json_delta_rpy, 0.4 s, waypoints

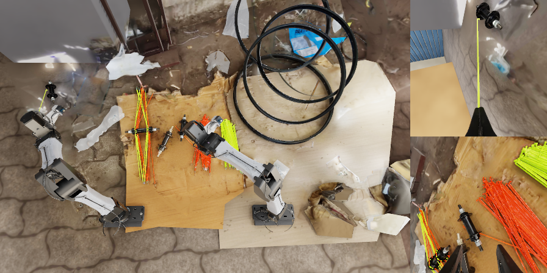R 374 -10 157, 61 9 -78, -55 -66 -51, 41. L 428 750 173, 57 68 -47, -35 -31 -88, 2. Camera 7 -10 1170, 31 -2 -95, -1 -100 2

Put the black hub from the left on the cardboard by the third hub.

{"right": {"position": {"x": -4.2, "y": -169.5, "z": 35.1}, "rotation": {"roll": -2.3, "pitch": 3.6, "yaw": -18.6}}, "left": {"position": {"x": -3.2, "y": -2.9, "z": -4.1}, "rotation": {"roll": -0.7, "pitch": 0.8, "yaw": -0.1}, "grip": 0.00}}
